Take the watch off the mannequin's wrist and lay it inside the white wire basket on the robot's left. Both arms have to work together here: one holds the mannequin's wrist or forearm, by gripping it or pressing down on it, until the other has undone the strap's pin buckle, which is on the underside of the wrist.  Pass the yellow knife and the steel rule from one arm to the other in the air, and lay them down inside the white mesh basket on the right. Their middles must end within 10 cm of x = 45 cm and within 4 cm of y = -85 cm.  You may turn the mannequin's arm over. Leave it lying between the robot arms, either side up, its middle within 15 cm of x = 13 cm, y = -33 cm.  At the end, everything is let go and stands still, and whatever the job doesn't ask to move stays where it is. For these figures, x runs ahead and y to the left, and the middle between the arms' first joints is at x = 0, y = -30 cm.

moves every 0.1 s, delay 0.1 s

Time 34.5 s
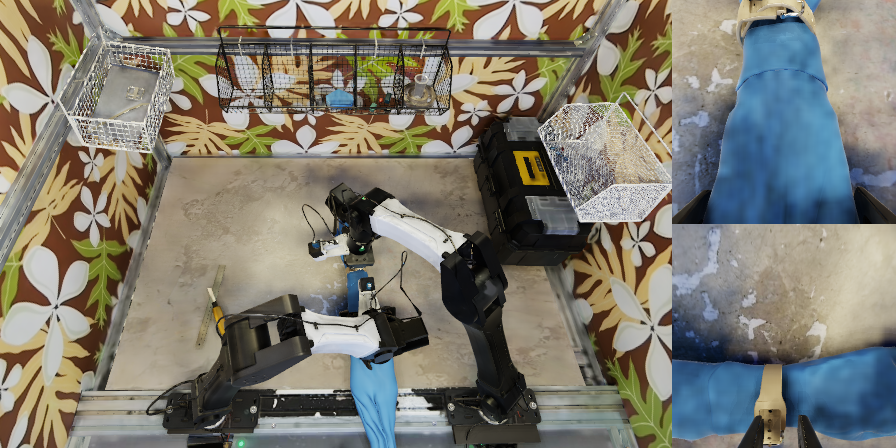C557 R512720361488599500489499599018 L518730335491574567599501512083

R504508496499500497492
R504507496499500497493
R503505497500500498495
R502503498500500499495
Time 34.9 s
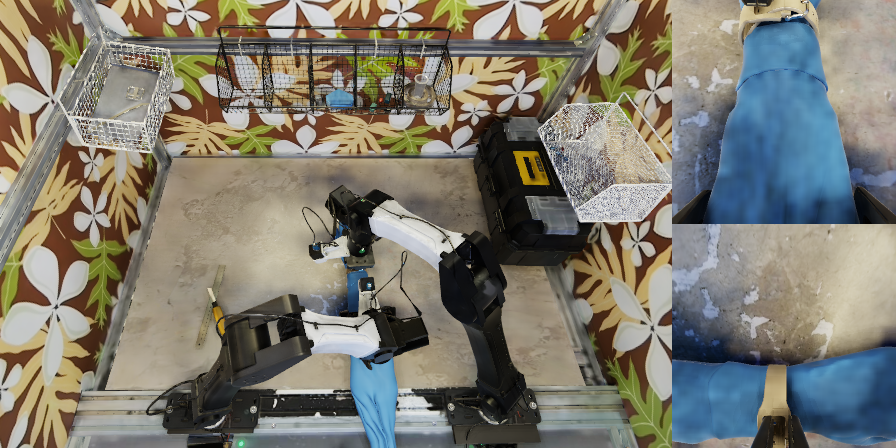C557 R513721360490600499489500599007 L518730335491574567599501512083

R501501499500500499495
hold
R499498501
R499498501
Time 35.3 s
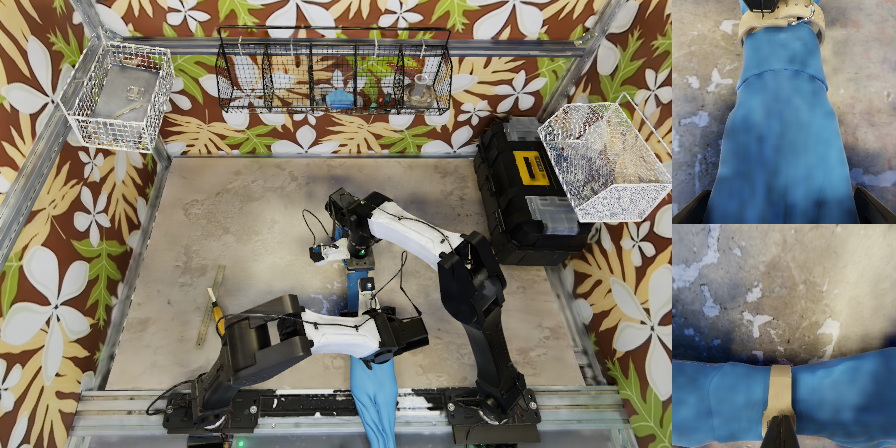C557 R514722360491600499489500599000 L518730335491574567599501512083

R499498501
R499498501
R499498501
R499498501
R499498501
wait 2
